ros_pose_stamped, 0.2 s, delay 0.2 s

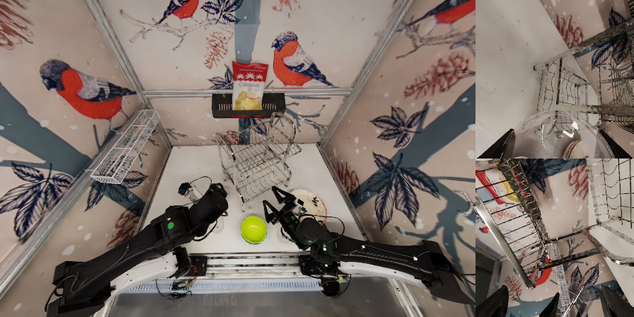R 207 -65 254, 88 47 -3, -18 27 -95, 90. L 216 157 267, 82 -10 -56, 41 -57 71, 79. Camera -48 62 797, 64 0 -77, -1 -100 -1
right_pose: {position: {x: 0.2066, y: -0.0655, z: 0.2540}, orientation: {x: -0.545, y: 0.465, z: -0.255, w: 0.649}}
right_gripper: {position: 0.0896}
left_pose: {position: {x: 0.2161, y: 0.1566, z: 0.2675}, orientation: {x: 0.795, y: 0.386, z: 0.393, w: 0.254}}
left_gripper: {position: 0.0788}

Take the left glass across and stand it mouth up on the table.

right_pose: {position: {x: 0.2078, y: -0.0693, z: 0.2421}, orientation: {x: -0.560, y: 0.469, z: -0.267, w: 0.629}}
right_gripper: {position: 0.0901}
left_pose: {position: {x: 0.2271, y: 0.2711, z: 0.1849}, orientation: {x: 0.822, y: 0.400, z: 0.406, w: 0.011}}
left_gripper: {position: 0.0375}
